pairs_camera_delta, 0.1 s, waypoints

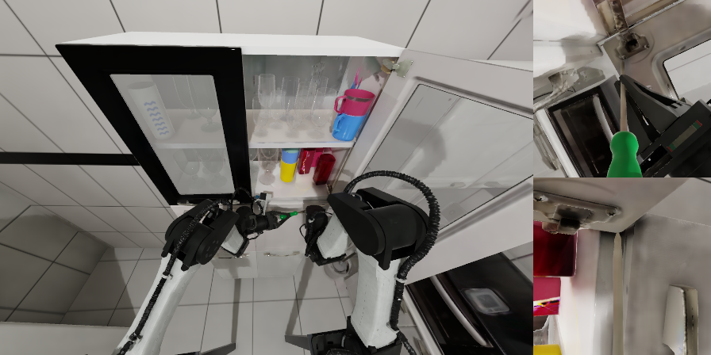R 211 130 677, 32 -36 88, 11 93 35, 5. L 80 154 646, 95 -20 26, 19 -31 -93, 19. Camera 582, 2 -70 -72

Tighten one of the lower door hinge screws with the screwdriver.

R: position x=+2 y=-6 z=+3 rotation rx=+0.0 ry=-0.5 rz=-0.2 grip=-2 | L: position x=+5 y=-4 z=-4 rotation rx=+1.7 ry=-0.6 rz=+1.0 grip=-19
